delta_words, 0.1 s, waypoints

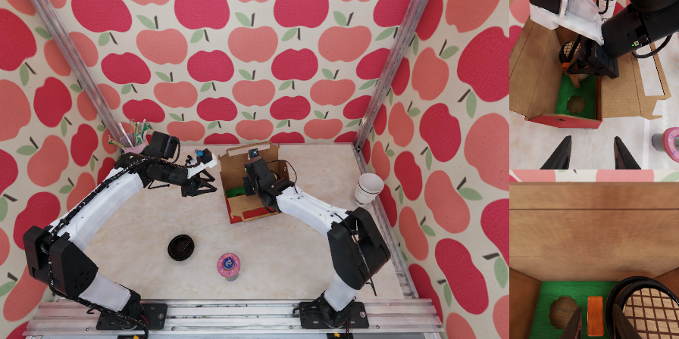R -13 688 542, -20 63 75, 97 1 25, 27. L -146 608 457, 76 63 18, 25 -2 -97, 37. Camera 861, -1 76 65, 100 2 0

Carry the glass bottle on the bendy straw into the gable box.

R right 3 up 47 near 17 tipnear 1 open 1 L left 3 down 3 away 14 tipaway 1 ccw 2 tipleft 1 close 1
